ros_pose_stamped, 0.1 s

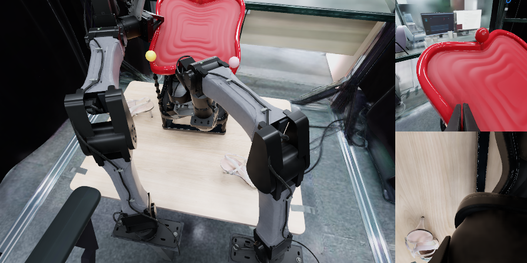R 318 55 167, 24 -5 -97, 97 2 24, 23. L 522 242 395, 85 -51 -14, -52 -85 -4, 4. Camera -121 0 700, 60 11 -79, 18 -98 0
right_pose: {position: {x: 0.3185, y: 0.0555, z: 0.1670}, orientation: {x: 0.699, y: 0.705, z: 0.066, w: 0.103}}
right_gripper: {position: 0.0226}
left_pose: {position: {x: 0.5215, y: 0.2417, z: 0.3954}, orientation: {x: 0.723, y: -0.219, z: 0.635, w: 0.162}}
left_gripper: {position: 0.0043}

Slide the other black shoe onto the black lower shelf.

right_pose: {position: {x: 0.3308, y: 0.0611, z: 0.1898}, orientation: {x: 0.695, y: 0.697, z: 0.133, w: 0.118}}
right_gripper: {position: 0.0000}
left_pose: {position: {x: 0.5263, y: 0.2447, z: 0.3767}, orientation: {x: 0.740, y: -0.205, z: 0.616, w: 0.173}}
left_gripper: {position: 0.0048}
